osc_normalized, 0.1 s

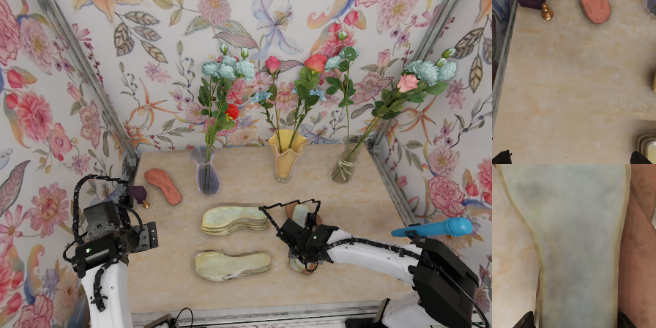R 233 -115 57, 36 -10 -93, -28 -96 -1, 56. L 241 381 220, 55 8 -83, 14 -99 0, 81. Camera -80 79 883, 65 -2 -76, -5 -100 -2

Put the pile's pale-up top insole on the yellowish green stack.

[0.003, 0.004, 0.015, 0.003, 0.000, -0.003, 0.27, 0.000, 0.000, 0.000, 0.000, 0.000, 0.000, -0.75]
